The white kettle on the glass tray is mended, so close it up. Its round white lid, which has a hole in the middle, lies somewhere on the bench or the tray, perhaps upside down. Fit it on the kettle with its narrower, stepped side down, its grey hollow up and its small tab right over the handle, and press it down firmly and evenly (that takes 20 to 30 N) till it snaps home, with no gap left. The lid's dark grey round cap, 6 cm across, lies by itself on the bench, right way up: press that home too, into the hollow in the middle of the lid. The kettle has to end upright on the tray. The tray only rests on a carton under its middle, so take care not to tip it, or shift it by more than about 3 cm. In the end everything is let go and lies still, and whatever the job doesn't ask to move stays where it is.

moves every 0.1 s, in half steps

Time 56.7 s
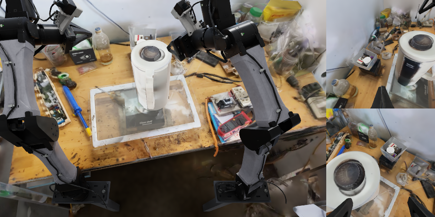C560 R514628386445562556571498571082 L442625390574544550552510415000

R572472498515464509500
R570470500519464512500
R568470502521464514500
R562468501523466514500
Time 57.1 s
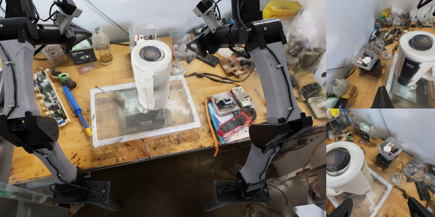C560 R529628390438559552563498578082 L442625390574544550552510415000

R539466495523470512500
R527466492523472512500
R521470494521476512500
R522472496521478512500
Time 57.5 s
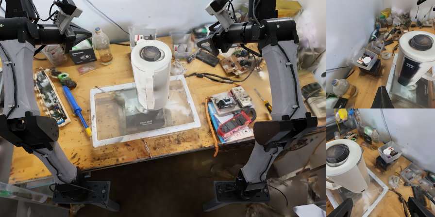C560 R535626391431553549556496583082 L442625390574544550552510415000

R528472500519482510500
R520474498517484510500
R514476497515486509500
R510480499513486509500
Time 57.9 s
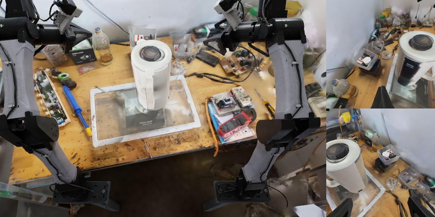C560 R539625392427549549552493585082 L442625390574544550552510415000

R512482501513488507500
R514486503513490507500
R514488505511490507500
R510490503509490507500
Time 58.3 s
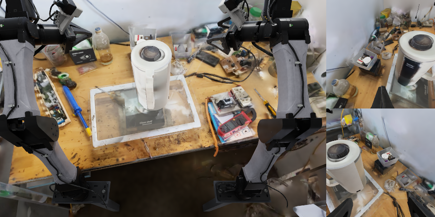C560 R542623392426546549551491586082 L442625390574544550552510415000

R504494502508492505500
R500494502506492505500
R500496502504494504500
R500496502504494504500
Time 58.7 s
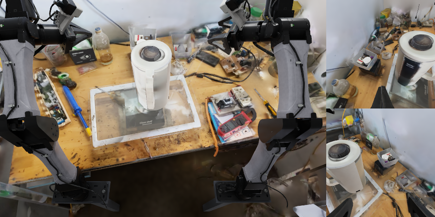C560 R542623392425545548549490586082 L442625390574544550552510415000

R500496502504496504500
R500498504504496504500
R502500504
R500504504
